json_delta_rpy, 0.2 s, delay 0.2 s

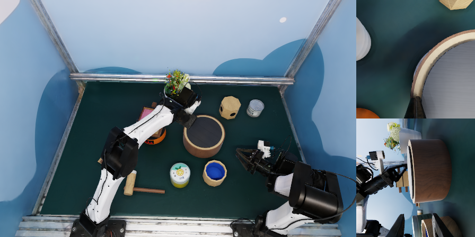R 298 -250 91, 61 78 -16, -10 -13 -99, 36. L 457 -33 96, 38 -29 -88, -61 -79 0, 0. Camera -80 7 901, 56 1 -83, 3 -100 1

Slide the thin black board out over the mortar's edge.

{"right": {"grip": 0.37}, "left": {"position": {"x": 1.2, "y": -0.8, "z": 2.9}, "rotation": {"roll": -0.2, "pitch": -0.7, "yaw": 0.0}}}
